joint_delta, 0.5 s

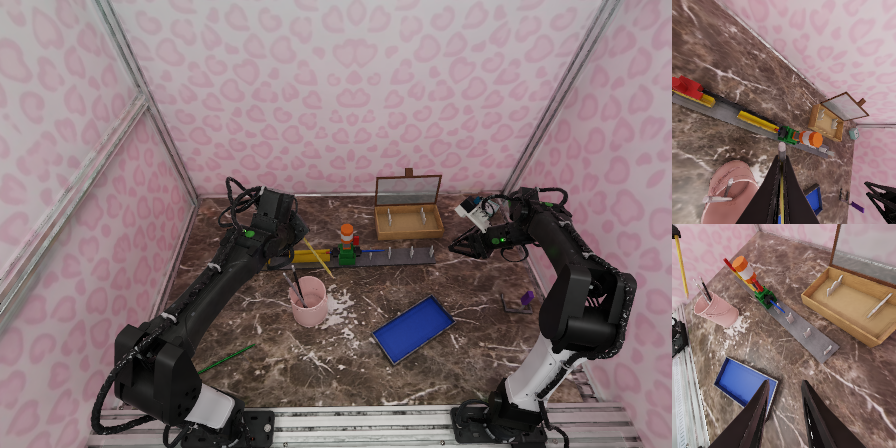R joints -12 104 86 -62 -46 -49, 387 -263 174, 27 69 -67, 71 -61 -35, 36. L joints -22 86 76 -35 -5 -53, 395 157 240, 69 -19 -70, 33 -78 54, 5. Camera -117 58 883, 63 0 -77, -1 -100 -1

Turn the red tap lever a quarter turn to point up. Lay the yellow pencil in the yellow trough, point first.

R280197180743629616501 L591636505491465095495
